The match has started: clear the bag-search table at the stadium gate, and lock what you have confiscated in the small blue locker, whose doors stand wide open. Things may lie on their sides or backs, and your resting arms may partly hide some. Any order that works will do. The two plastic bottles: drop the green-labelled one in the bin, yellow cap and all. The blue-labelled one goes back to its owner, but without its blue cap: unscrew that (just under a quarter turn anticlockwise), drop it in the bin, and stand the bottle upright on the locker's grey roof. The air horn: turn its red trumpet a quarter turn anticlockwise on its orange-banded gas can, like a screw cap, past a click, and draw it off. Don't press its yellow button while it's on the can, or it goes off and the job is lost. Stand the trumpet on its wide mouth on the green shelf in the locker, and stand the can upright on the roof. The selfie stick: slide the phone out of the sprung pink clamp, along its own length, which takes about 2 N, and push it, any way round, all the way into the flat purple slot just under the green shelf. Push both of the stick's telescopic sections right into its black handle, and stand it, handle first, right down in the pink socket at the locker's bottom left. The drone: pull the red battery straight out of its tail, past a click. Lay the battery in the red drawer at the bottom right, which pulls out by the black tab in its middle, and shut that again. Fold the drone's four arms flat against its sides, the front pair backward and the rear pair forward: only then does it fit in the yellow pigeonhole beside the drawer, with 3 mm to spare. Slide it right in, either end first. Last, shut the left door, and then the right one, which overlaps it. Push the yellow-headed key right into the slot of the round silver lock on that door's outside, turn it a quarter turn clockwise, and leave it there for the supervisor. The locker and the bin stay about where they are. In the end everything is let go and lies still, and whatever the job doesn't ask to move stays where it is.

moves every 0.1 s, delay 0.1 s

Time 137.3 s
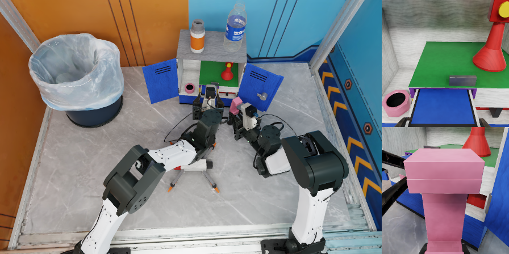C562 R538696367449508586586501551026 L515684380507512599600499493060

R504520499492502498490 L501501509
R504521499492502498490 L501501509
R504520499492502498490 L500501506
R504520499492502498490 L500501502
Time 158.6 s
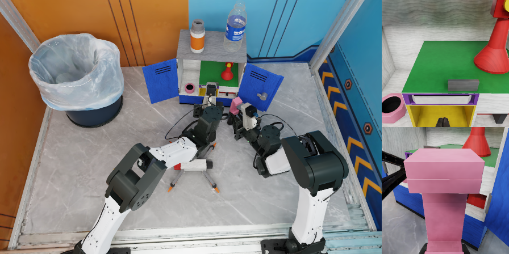C562 R538696367449508586586501551026 L516686383508513599600499492000

R504520499492502498490 L499496508
R504521499492502498490 L499494506
R504521499492502498490 L499494505
R504521499492502498490 L499494505
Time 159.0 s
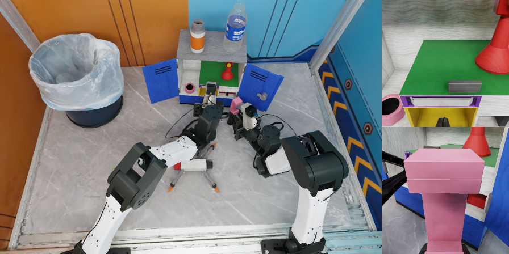C562 R538696367449508586586501551026 L516686384508514599600499492000

R504520499492502498490 L499494505
R504521499492502498490 L499495505
R504520499492502498490 L499497503
R504520499492502498490
R504521499492502498490
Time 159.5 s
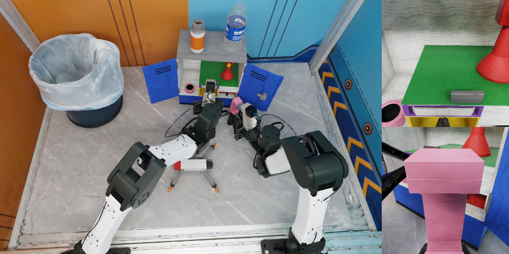C562 R538696367449508586586501551026 L515685386508513599600498493000

R504520499492502498490 L501500502
R504520499492502498490 L501500503
R504520499492502498490 L501500505
R504521499492502498490 L500500506
R504521499492502498490 L499500506
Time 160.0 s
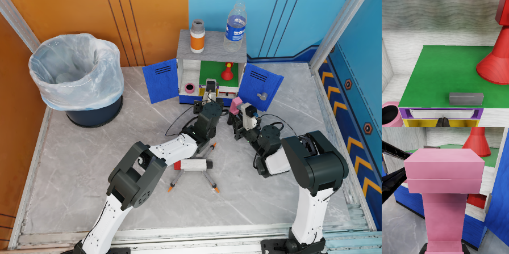C562 R538696367449508586586501551026 L516685387508513599600498492000

R504520499492502498490 L499500506
R504520499492502498490 L500500506
R504520499492502498490 L500500507
R504521499492502498490 L500500500
